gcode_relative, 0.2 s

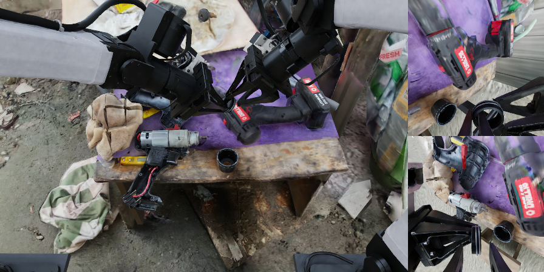R 313 -97 142, -1 65 -76, 1 -76 -65, 28. L 310 -66 118, 15 -75 -65, 2 -65 76, 6. Camera -84 -36 542, 60 0 -80, 0 -100 0

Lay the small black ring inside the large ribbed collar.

T1 G91 G1 X-0.1 Y0.4 Z-0.4 A0.0 B0.0 C0.0 S27.1
T2 G91 G1 X0.0 Y0.0 Z0.0 A0.0 B0.0 C0.0 S0.0
